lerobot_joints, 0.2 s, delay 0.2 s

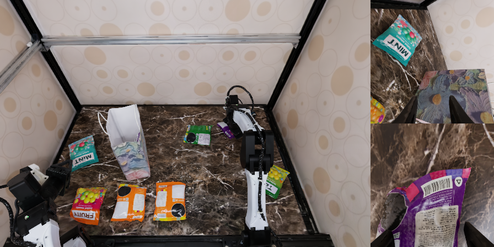R joints 2 136 115 -51 17 64, 535 -337 38, 30 -28 -91, -88 -45 -16, 85. L joints 37 32 31 -28 32 -53, 237 369 204, 91 0 -42, 39 -34 85, 40. Camera -129 -57 884, 64 -1 -77, -1 -100 0
{"right_j1.pos": 1.6, "right_j2.pos": 136.5, "right_j3.pos": 115.3, "right_j4.pos": -50.8, "right_j5.pos": 17.0, "right_j6.pos": 63.9, "right_grip.pos": 91, "left_j1.pos": 37.1, "left_j2.pos": 32.3, "left_j3.pos": 30.6, "left_j4.pos": -28.5, "left_j5.pos": 31.8, "left_j6.pos": -52.6, "left_grip.pos": 42}

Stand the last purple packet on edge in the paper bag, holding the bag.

{"right_j1.pos": 1.4, "right_j2.pos": 137.0, "right_j3.pos": 113.3, "right_j4.pos": -50.2, "right_j5.pos": 16.2, "right_j6.pos": 63.4, "right_grip.pos": 76, "left_j1.pos": 37.1, "left_j2.pos": 32.3, "left_j3.pos": 30.6, "left_j4.pos": -28.5, "left_j5.pos": 31.8, "left_j6.pos": -52.6, "left_grip.pos": 43}
